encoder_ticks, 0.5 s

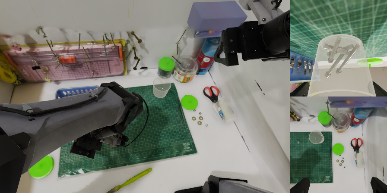R joints -14 77 99 -83 -5 -13, 280 -280 310, 48 -2 -88, 0 -100 2, 92. L joints -47 107 67 -74 -33 51, 229 128 64, 17 64 -75, -97 26 1, 87. Camera 50 -14 558, 50 -14 -85, -16 -98 6
1891,2925,3179,1098,1989,1904,92,1517,3262,2807,1204,1672,2630,87

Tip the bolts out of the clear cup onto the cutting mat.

1891,2925,3179,1098,1989,1904,92,1520,3268,2781,1248,1683,2631,88
